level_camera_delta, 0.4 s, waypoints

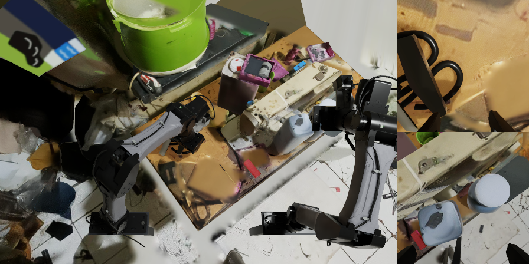R 385 741 352, 0 86 51, 100 0 -1, 92. L -24 978 343, 13 99 -5, 79 -13 -60, 52. Camera 1054, 0 93 38, 100 -1 0

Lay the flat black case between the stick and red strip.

R500500500 L468517528497473498501
